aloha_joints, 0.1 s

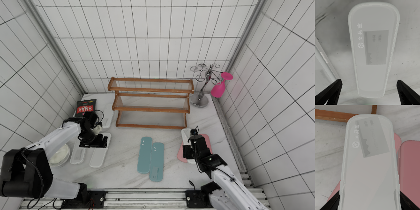R joints 20 50 25 -29 9 12, 234 -255 66, 60 2 -80, 5 -100 1, 72. L joints -3 88 57 -60 0 0, 251 294 60, -1 0 -100, -5 -100 0, 91. Camera -56 -59 791, 65 0 -76, -1 -100 0
[-0.046, 1.534, 1.001, -1.044, 0.004, 0.002, 0.99, 0.344, 0.877, 0.430, -0.501, 0.165, 0.217, 0.78]

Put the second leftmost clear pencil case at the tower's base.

[-0.046, 1.534, 1.001, -1.044, 0.004, 0.002, 1.00, 0.342, 0.872, 0.424, -0.486, 0.152, 0.212, 0.34]
